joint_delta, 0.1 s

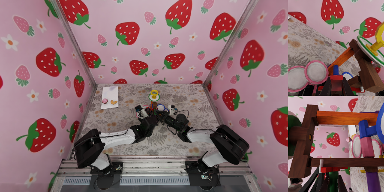R joints 38 87 26 58 -13 87, 306 -21 185, 63 77 -4, 0 -5 -100, 13. L joints -59 86 47 18 -54 -52, 314 39 207, 97 -6 -21, 7 -84 55, 17. Camera -118 62 886, 63 0 -78, -1 -100 -1

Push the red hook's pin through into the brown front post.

R500500500497500503524 L500500500500500500523
